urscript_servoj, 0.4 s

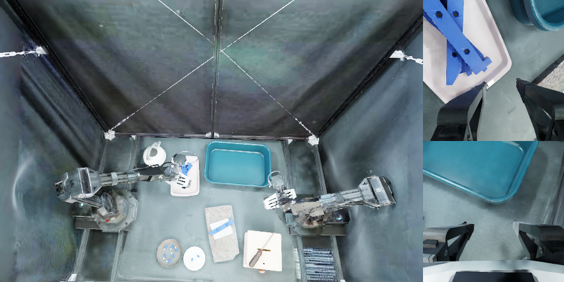R joints 8 -36 63 -35 59 95, 78 -286 100, 47 19 -86, 37 -93 0, 61. L joints 25 -7 41 -13 30 -38, 119 129 96, 7 -44 -90, -34 -85 39, 35. Camera -219 19 1258, 45 -1 -89, 2 -100 2
servoj([0.1410, -0.6204, 1.0928, -0.6188, 1.0383, 1.6624]) # right
rq_move(0) # right
servoj([0.4305, -0.1205, 0.7172, -0.2237, 0.5298, -0.6605]) # left
rq_move(108) # left

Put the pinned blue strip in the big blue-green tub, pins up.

servoj([0.5118, 0.0107, 0.4868, -0.1086, 0.8330, -0.9256]) # left
rq_move(113) # left
